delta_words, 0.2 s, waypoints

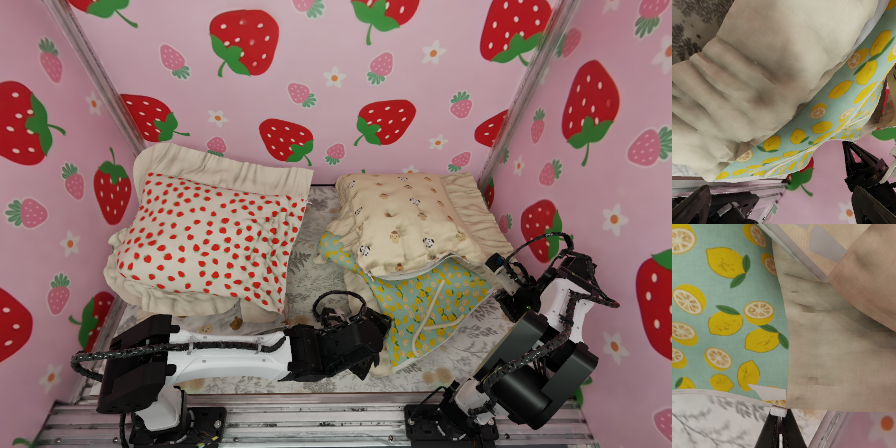R 407 757 377, -16 87 47, 83 -14 55, 4. L 93 734 270, 60 66 46, 38 -74 56, 93. Camera 876, 0 78 63, 100 0 0

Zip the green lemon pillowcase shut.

R right 6 up 1 away 4 tipaway 1 tipright 1 close 4 L left 2 up 68 away 27 tipaway 12 cw 3 tipleft 4 open 1
